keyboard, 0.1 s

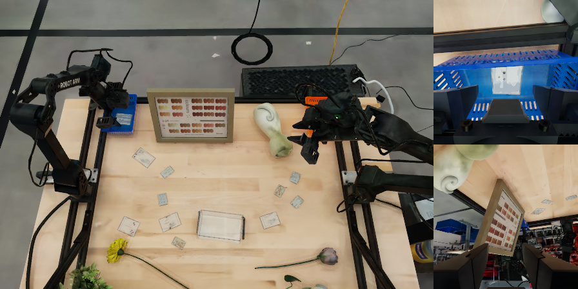R 209 804 391, -69 67 28, -40 -3 -92, 36. L -371 1014 568, 26 96 -5, 10 3 99, 72. Camera 1047, -1 91 40, 100 1 0

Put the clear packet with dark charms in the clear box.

R> d1 r1 s2 L> f2
